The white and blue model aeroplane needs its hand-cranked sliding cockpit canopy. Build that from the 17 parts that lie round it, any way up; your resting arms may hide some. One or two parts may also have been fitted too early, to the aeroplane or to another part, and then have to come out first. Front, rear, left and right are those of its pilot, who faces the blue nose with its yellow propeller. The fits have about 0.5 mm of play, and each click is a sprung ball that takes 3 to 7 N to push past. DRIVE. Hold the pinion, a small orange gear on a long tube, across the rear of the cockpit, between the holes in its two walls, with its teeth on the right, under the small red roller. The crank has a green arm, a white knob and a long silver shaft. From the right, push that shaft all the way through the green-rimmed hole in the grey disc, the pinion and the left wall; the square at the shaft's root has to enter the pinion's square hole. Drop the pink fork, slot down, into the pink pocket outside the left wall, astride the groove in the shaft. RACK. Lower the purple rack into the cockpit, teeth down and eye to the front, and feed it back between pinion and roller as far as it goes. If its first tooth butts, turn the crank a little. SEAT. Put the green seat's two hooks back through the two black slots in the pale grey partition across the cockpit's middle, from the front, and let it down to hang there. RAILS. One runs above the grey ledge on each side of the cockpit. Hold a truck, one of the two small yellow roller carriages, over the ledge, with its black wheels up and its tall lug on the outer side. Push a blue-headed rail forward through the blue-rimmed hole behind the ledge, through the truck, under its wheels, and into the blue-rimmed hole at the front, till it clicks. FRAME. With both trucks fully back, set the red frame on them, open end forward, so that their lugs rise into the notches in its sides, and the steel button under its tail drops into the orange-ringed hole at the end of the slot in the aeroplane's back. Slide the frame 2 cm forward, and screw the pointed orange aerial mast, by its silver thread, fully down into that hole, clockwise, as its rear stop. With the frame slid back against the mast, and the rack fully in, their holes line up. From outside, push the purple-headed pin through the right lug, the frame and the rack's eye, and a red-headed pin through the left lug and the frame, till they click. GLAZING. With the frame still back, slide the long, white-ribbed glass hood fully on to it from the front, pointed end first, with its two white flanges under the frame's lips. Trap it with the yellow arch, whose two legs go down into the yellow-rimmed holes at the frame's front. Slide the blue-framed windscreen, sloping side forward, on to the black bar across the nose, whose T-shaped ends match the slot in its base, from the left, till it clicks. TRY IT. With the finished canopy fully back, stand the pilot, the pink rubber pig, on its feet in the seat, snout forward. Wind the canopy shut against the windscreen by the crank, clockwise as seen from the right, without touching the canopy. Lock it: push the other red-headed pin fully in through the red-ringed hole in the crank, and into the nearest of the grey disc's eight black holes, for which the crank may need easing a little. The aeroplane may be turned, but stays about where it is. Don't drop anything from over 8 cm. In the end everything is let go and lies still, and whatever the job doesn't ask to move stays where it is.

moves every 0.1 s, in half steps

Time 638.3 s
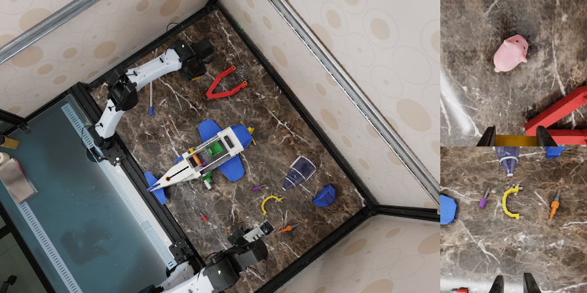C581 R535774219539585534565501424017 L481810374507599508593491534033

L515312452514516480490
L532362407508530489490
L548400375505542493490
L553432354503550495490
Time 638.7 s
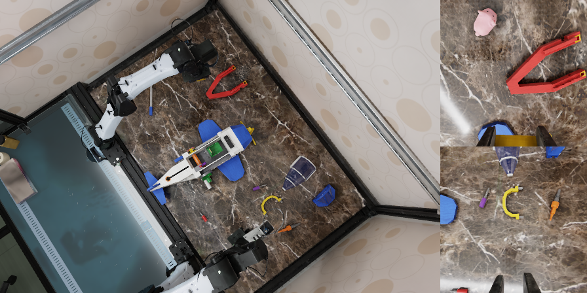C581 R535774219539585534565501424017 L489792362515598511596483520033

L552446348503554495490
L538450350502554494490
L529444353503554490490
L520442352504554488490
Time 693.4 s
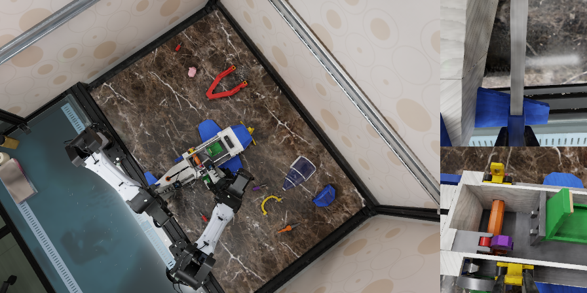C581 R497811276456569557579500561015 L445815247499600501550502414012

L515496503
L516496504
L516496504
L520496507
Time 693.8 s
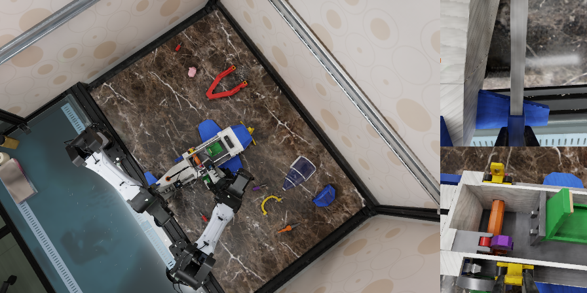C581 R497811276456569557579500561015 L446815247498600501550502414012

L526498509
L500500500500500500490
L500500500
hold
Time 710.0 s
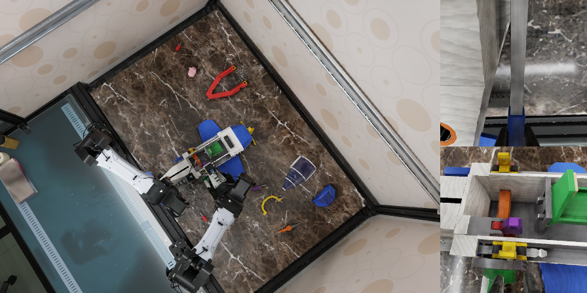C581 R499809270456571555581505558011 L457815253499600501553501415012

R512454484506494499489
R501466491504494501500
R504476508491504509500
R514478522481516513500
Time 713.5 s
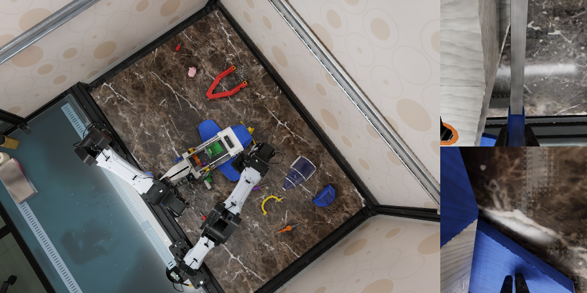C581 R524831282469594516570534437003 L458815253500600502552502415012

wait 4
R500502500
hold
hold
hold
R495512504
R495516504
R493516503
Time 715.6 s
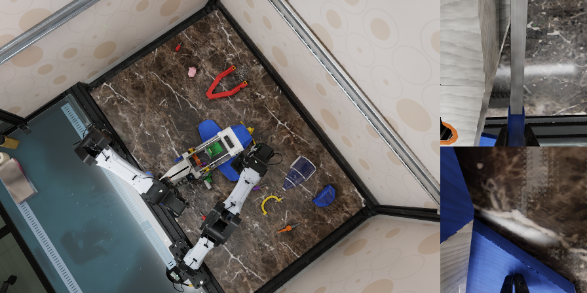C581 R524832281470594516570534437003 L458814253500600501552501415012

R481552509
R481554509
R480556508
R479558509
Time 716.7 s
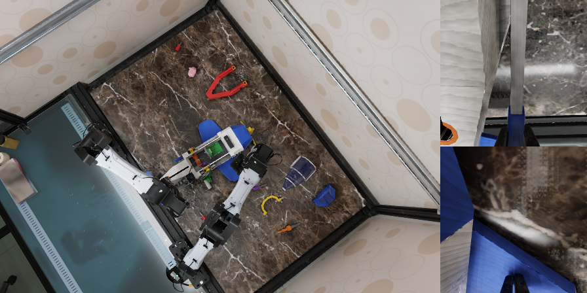C581 R524832282470594517569534436003 L458814253500600501552501415012

R475572511495496504500 L517506514
R475572511495496504500 L520508517503500495490
R475572511495496504500 L520510517505500493490
R475572511495496504500 L523512519506500495490
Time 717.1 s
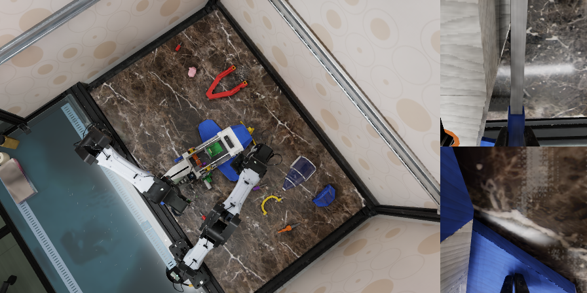C581 R524832282470594517569534436003 L459814254501600501552500415012

R475572511495496504500 L526514521507500493490
R475572511495496504500 L524514522507500493490
R475572511495496504500 L526514521507498493490
R475572511495496504500 L526514521509498494490
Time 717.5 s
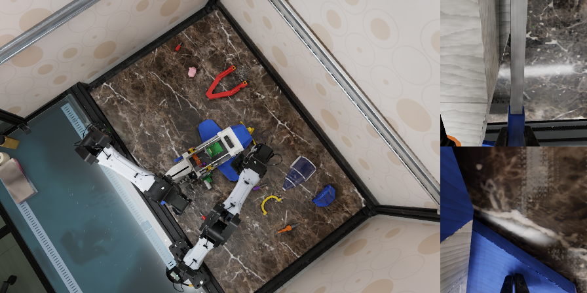C581 R524832282470594517569534436003 L460814255501600501552500415012

R475572511496496502500 L528516523509498494490
R475572511496496502500 L530518524509498494490
R475572511495496504500 L533520523509498494490
R475572511495496504500 L533522523508498496490
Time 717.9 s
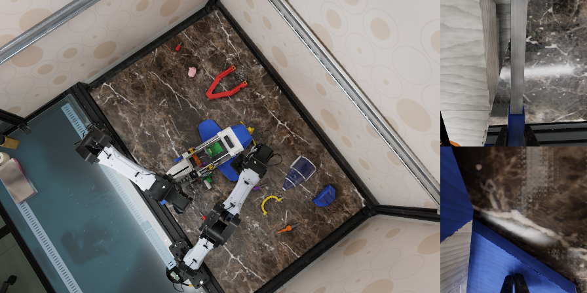C581 R524832282470594518569534436003 L461814256502600501552500414012

R475572511495494504500 L533522523508498496490
R475572511495494504500 L531522522508498496490
R475572511495494504500 L528522520507498497490
R475572511495496504500 L526520519507498497490
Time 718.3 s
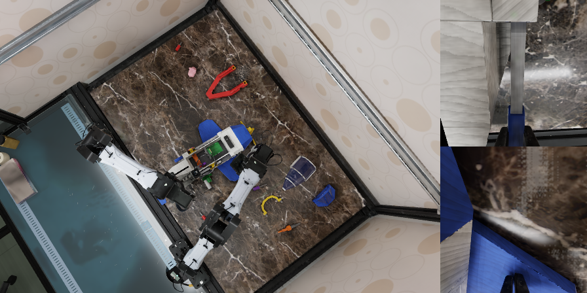C581 R524832282470594518569534436003 L464815257504600500552498415012

R476572510495496504500 L526516519508498499490
R476572510495496504500 L526514519508498499490
R475572511495494504500 L526512519508498499490
R475572511495494504500 L526510519507500500490
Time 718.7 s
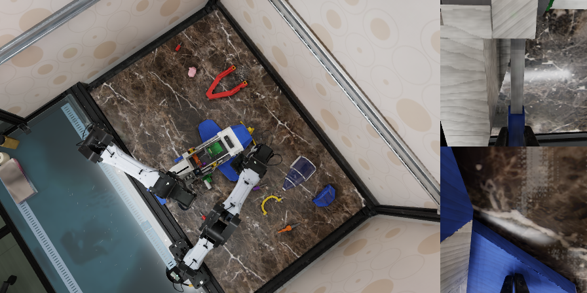C581 R524832282470594518569534436003 L465815258504600501552499415012

R475572511495496504500 L526510519506500499490
R475572511495496504500 L528510520507498497490
R475572511495496504500 L528510520507498497490
R475572511495494504500 L529512518507498497490
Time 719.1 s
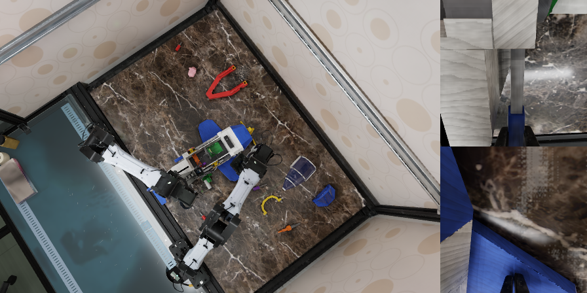C581 R524832282470594518569534436003 L466815259503600501552499414012

R475572511495494504500 L530514519507498497490
R476572510495494504500 L529516521507498497490
R476572510495496504500 L529518521507498497490
R475572511495496504500 L529520521507498497490
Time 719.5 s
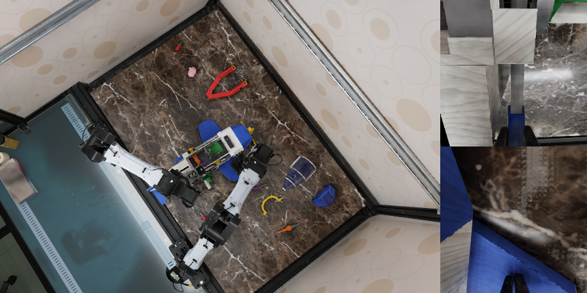C581 R524832282470594518569534436003 L468815260503600501552499414012

R475572511495496504500 L529522521507498497490
R475572511495494504500 L528522520507498497490
R475572511495494504500 L525520520508498499490
R475572511495494504500 L523520519507498500490
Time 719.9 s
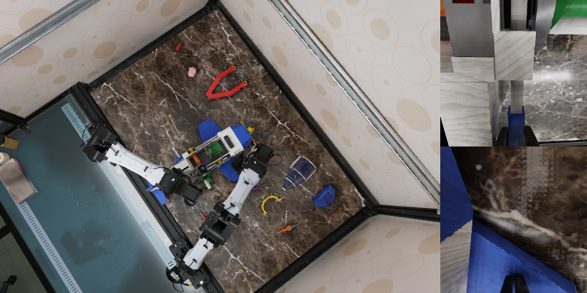C581 R524832282470594518569534436003 L470815261504600501552499414012

R475572511495496504500 L522518518506498502490
R475572511495496504500 L520516517506498502490
R476572510495496504500 L518514516
R475572511495494504500 L518514516
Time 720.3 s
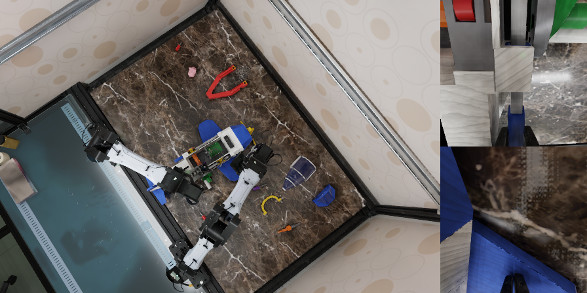C581 R524832282470594518569534436003 L471815262504600501552499415012

R475572511495494504500 L518516516503500502490
R475572511495494504500 L520518517
R476572510495496504500 L518512513
R475572511495496504500 L516506509503498500490
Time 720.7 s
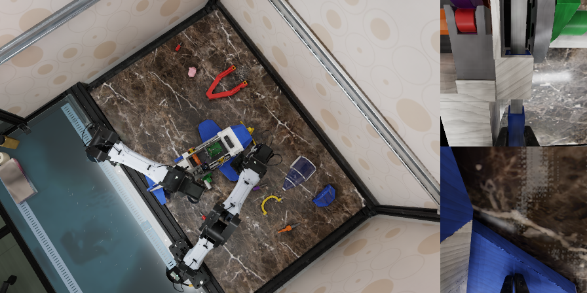C581 R524832282470594518569534436003 L472815262503600501552499414012

R475572511495496504500 L514500505502498497490
R475572511495494504500 L514496505
R475572511496494502500 L514496505
R475572511495494504500 L514496505
R476572510495496504500 L514496505
R475572511495496504500 L514496505
R475572511495494504500 L512496504
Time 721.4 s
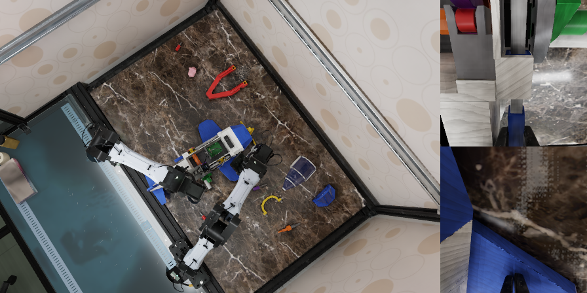C581 R524832282470594518569534436003 L472815262503600501552499414012

R475572511495494504500 L512496504
R475572511495494504500 L512496504
R475572511495496504500 L512496504502498494490
R476572510495496504500 L512496504502498494490
R475572511495494504500 L514500508502498494490
R475572511495494504500 L515502510505498496490
R475572511495494504500 L521502512506498495490
R475572511495496504500 L527504517507498493490
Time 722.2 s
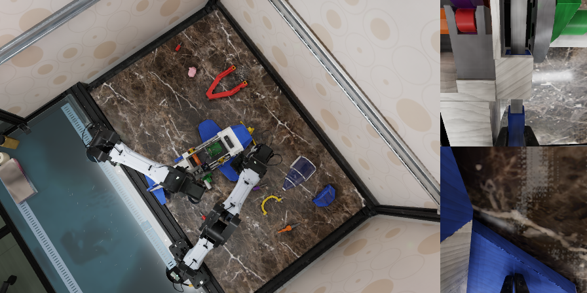C581 R524832282470594518569534436003 L472814262502600501552500414012

R475572511495496504500 L530504519507496490490
R475572511495494504500 L536504521508496489490
R475572511495494504500 L543504526509496484490
R475572511495494504500 L549504528510496483490
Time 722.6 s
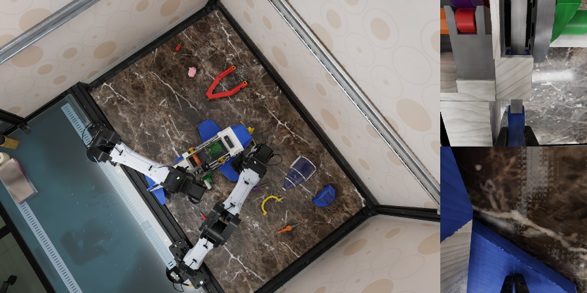C581 R524832282470594518569534435003 L472814262501600501552501414012

R476572510496494502500 L555506530510494480490
R475572511495494504500 L561506531511494478490
R475572511495494504500 L563506533511494478490
R476572510495494504500 L566506535512494477490
R476572510495494504500 L568506536510494475490
R475572511495494504500 L571504538510494475490
R476572510495494504500 L574502538511494474490
R476572510495494504500 L575500539511494474490
R475572511495494504500 L580498543513492472490
R476572510495494504500 L586494545512492469490
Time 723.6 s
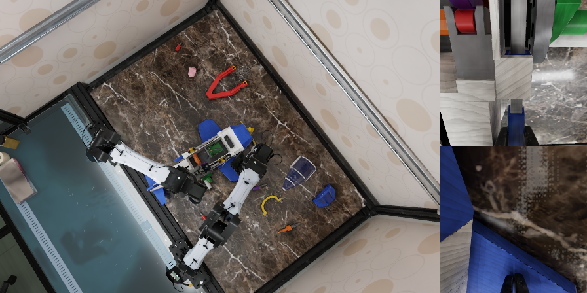C581 R524832282471594518569534436003 L473814262501600502551501414012

R476572510495494504500 L591494548513490468490
R474572509495494504500 L597494550513490465490
R474572509495494504500 L597492550514490463490
R474572509495494504500 L589492544516490464490
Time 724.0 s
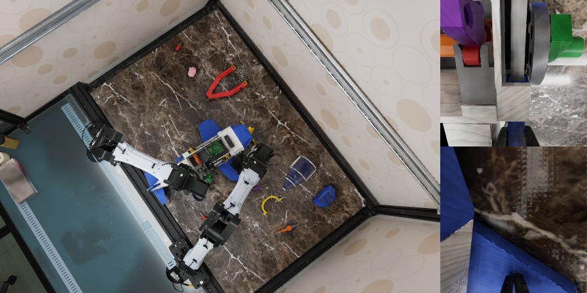C581 R524832282471594518569534436003 L476814265504600502552500415012

R473572507495494504500 L589490544516490464490
R473572507495494504500 L595488549516490460490
R473572507495494504500 L597488547516490460490
R473572507495494504500 L594488548515490462490
R473572507495494504500 L594488548515490462490
R473572507495494504500 L595488546515490462490
R473572507495494504500 L587488543516490464490
R473572507495494504500 L580488540513490468490
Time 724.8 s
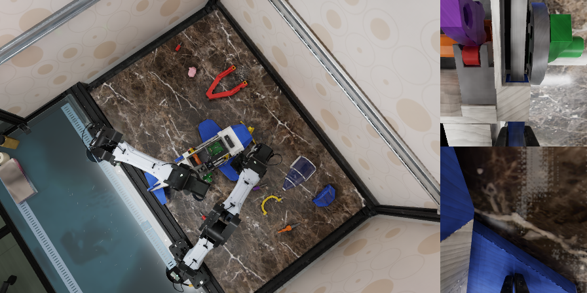C581 R524832282471594518569534436003 L476814265504600502552500415012

R473572507494494505500 L573488535512492469490
R473572507494494505500 L566488532510492473490
R473572507495494504500 L558488529509492474490
R473572507494494505500 L555488527507494476490
R473572507494494505500 L547490524507494480490
R473572507494494505500 L539492521504494484490
R473572507494494505500 L533494519505496486490
R473572507495494504500 L527496514504496491490
R473572507495494504500 L524496515504496491490
R473572507495494504500 L519498511503498492490
R473572507494494505500 L513500509501498496490
R473572507494494505500 L507502507501498498490
R473572507495494504500 L504502505500500500490
R473572507495494504500 L498504503499500502490
R473572507494494505500 L494506501
R473572507494494505500 L497506500
R473572507495494504500 L497504500
R473572507495494504500 L496504502
R473572507494494505500 L496504502
R473572507495494504500 L496506502
R473572507494494505500 L496506502
R473572507494494505500 L496506502
R473572507494494505500 L496506502
R473572507494494505500 L494510501
R473572507495494504500 L490514500
R473572507495494504500 L490514500
R473572507494494505500 L492512501
R473572507495494504500 L492508501
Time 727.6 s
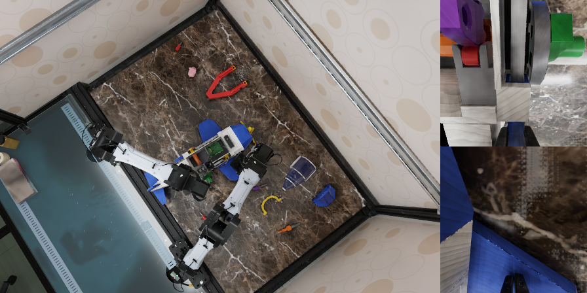C581 R524832282471594518569534436003 L476815264503600502552500415012

R474572506495494504500 L492508501
R473572507494494505500 L492508501
R473572507495494504500 L492508501
R473572507495494504500 L492508501
R473572507494494505500 L493508503
R473572507494494505500 L493506503
R473572507495494504500 L492506501
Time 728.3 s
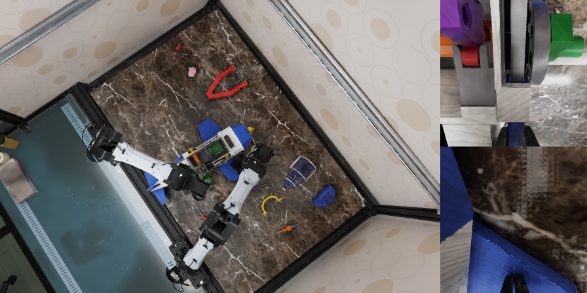C581 R524832282471594518569534436003 L476815264504600502552499415012

R473572507495494504500 L492506501
R473572507494494505500 L493506503
R473572507494494505500 L493506503
R473572507495494504500 L493506503
R473572507495494504500 L493506503
R473572507495494504500 L492506501
R473572507494494505500 L493506503
R473572507495494504500 L493506503
R473572507495494504500 L494506501
R473572507495494504500 L494506501
R473572507494494505500 L494506501
R473572507494494505500 L494506501
R473572507494494505500 L494506501
R473572507495494504500 L494506501
R473572507495494504500 L494506501
R473572507494494505500 L494506501501500506514
R474572506494494505500 L497506500499500504505
R473572507495494504500 L497506500
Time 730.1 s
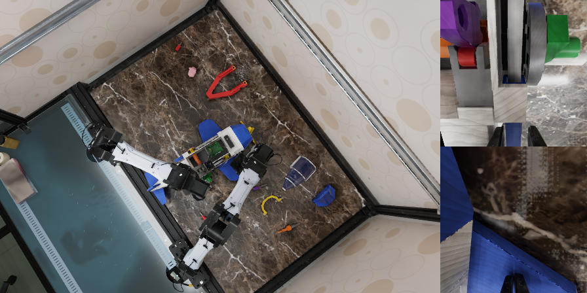C581 R524832282471594518569534436003 L477815264505600501553498415018

R473572507495494504500 L493506503
R473572507494494505500 L493506500
R473572507494494505500 L493506500
R473572507494494505500 L493506500
R473572507495494504500 L493506500
R473572507495494504500 L493506500
R474572506494494505500 L493506500
R473572507494494505500 L493506500
R473572507494494505500 L493506500
R473572507494494505500 L493506500
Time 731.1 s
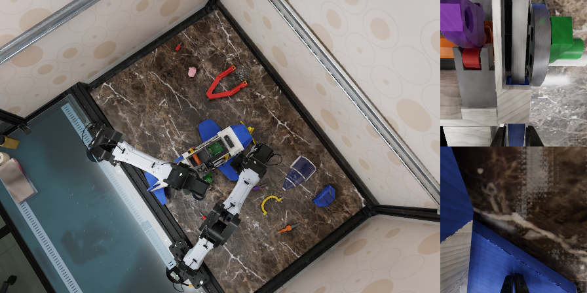C581 R524832282471594518569534436003 L476815265505600501553498415017

R473572507494494505500 L496506499
R473572507495494504500 L497504498
R473572507495494504500 L497504498
R473572507494494505500 L497504498
R473572507494494505500 L497504498
R473572507494494505500 L497504498
R473572507495494504500 L497504498
R473572507495494504500 L497504498
R473572507494494505500 L498504499
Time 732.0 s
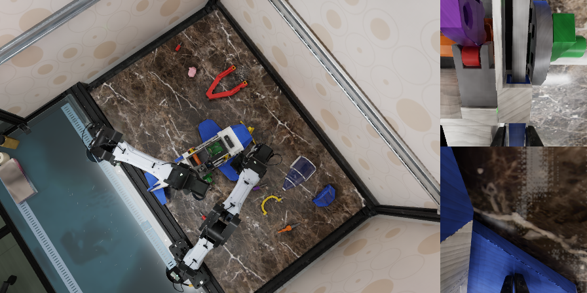C581 R524832282471594518569534436003 L476815264504600501553499415016

R473572507494494505500
R473572507495494504500
R473572507494494505500
R473572507495494504500 L497494500
R473572507495494504500 L497486500
R473572507494494505500 L497468500
R473572507494494505500 L497452500
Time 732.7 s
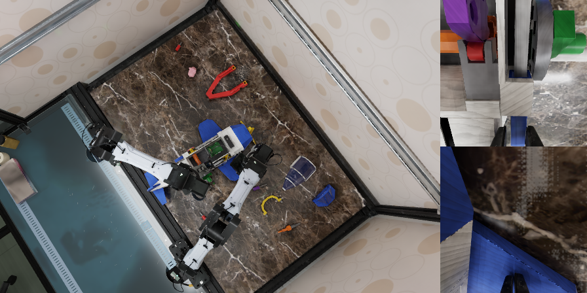C581 R524832282471594518569534436003 L476813265502600501553500415016

R473572507494494505500 L498444499
R473572507495494504500 L497442498
R473572507495494504500 L493452500
R473572507494494505500 L493460500
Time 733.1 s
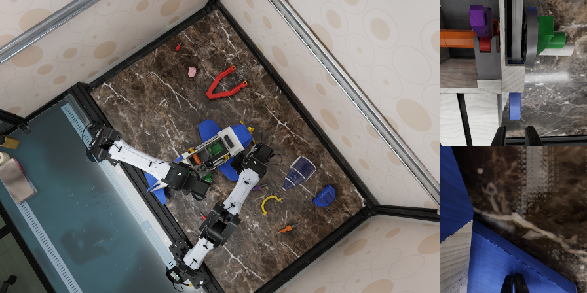C581 R524832282471594518569534436003 L476806264502600501553500415016

R473572507494494505500 L494474501
R473572507494494505500 L497480498
R473572507495494504500 L500486497
R473572507495494504500 L502488497
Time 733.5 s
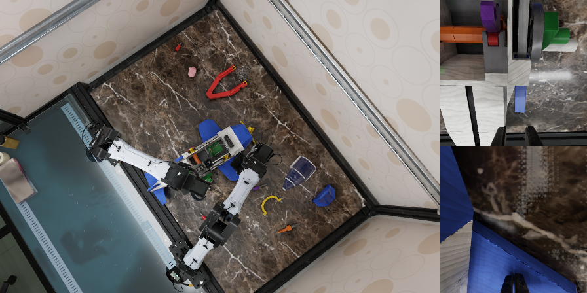C581 R524832282471594518569534436003 L475805265501600502553501415016

R473572507494494505500 L505488496
R474572506494494505500 L505488496499500494500
R473572507495494504500 L505488493499500494500
R473572507495494504500 L506488495499500494500
R473572507494494505500 L505488496499500494500
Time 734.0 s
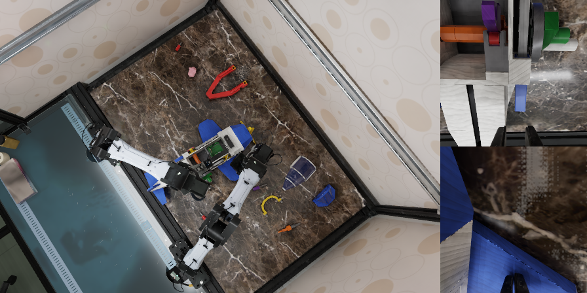C581 R524832282471594518569534436003 L475804265500600502553501415016

R473572507494494505500 L507490497499500494500
R473572507495494504500 L505492496499500494500
R473572507495494504500 L505492496499500494500
R473572507494494505500 L505492496499500494500
R473572507494494505500 L505492496499500494500
R473572507495494504500 L505492496499500494500
R473572507495494504500 L507492497499500494500
R473572507495494504500 L506492499499500494500
R473572507494494505500 L506492499499500494500
R474572506494494505500 L507492497499500494500
R473572507494494505500 L507492497499500494500
R473572507495494504500 L506492499499500494500
R473572507495494504500 L507492497499500494500
R474572506494494505500 L507492497499500494500
R474572506495494504500 L506492499499500494500
R473572507495494504500 L506492499499500494500
R479554505495496504500 L506492499499500494500
R486534502495496504500 L507492497499500494500
R497494498495496504500 L506492499499500494500
R506454495 L506492499
R508410496 L506492499
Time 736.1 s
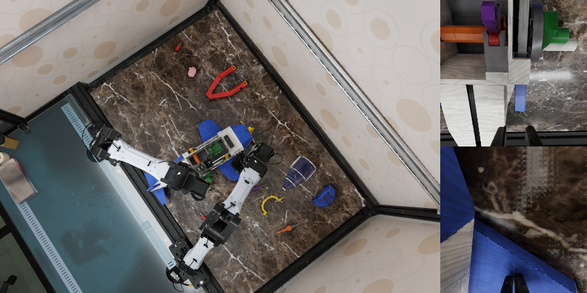C581 R524830282470594517569534436003 L475804265500600502553501415016

R508370499 L506492499
R505392493 L506492499
R498426486 L506492499
R494462478 L506492499
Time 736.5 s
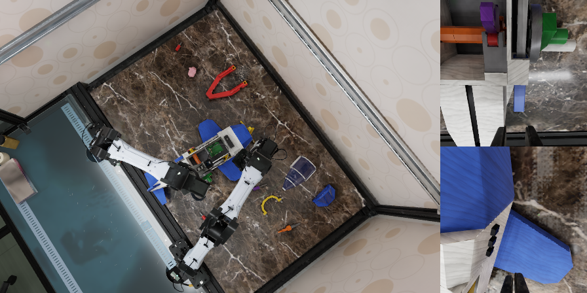C581 R525817283469594516569533436003 L475804265501600502553501415016

R497470483 L504492501
R505472493 L503492500
R507472500505500496500 L502492501
R508472503508500496500 L502492501
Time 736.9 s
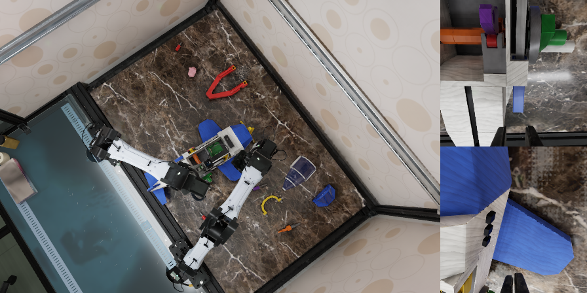C581 R524817282468594514569533435003 L475804265501600502553501415016

R509472501508500496500 L500492500
R509472501508500496500 L500492500
R509472501507500497500 L502492501
R506472502507500497500 L502492501
R506472502507500497500 L500492500
R506472502507500497500 L500492500
R508472503507500497500 L500492500
R508472503507500497500 L500492500
R506472502507500497500 L500492500
R505472503507500497500 L500494500
R505472503507500497500 L500496500
R505472503507500497500
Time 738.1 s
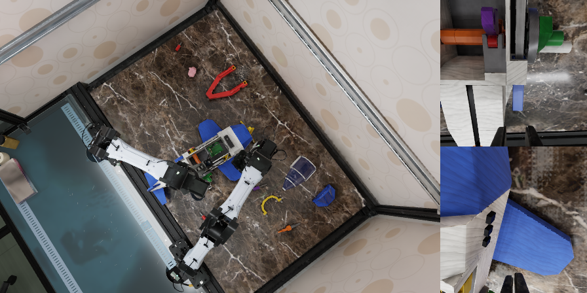C581 R524817282468594514569533435003 L476803265503600502553500415016

R505472503507500497500
R505472503507500497500
R505474503507500497500
R505476503507500497500
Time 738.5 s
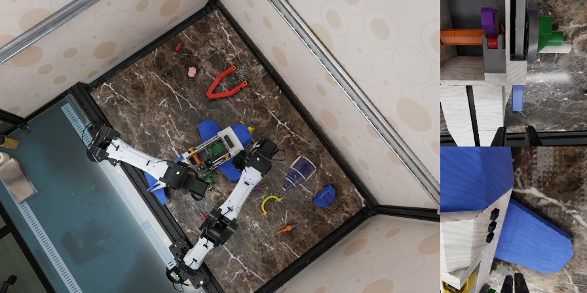C581 R524815282469594515569533436003 L476803265503600502553500415016

R503484502
R503492502
R503496500
R503496500
R502498501
R503498502
R501488508504494491500 L500494500500500500506
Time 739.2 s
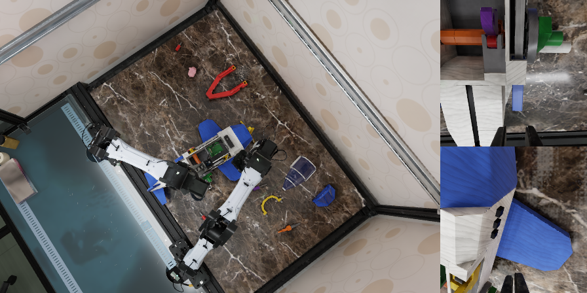C581 R524814282469594516570533437003 L476803265503600502553500415017

R501478516507490480500 L500488500498500499506
R499458532514476460500 L500472500498500496518
R498440548518466444500 L500456500498500496515
R489438556521456429500 L502424504496500492517
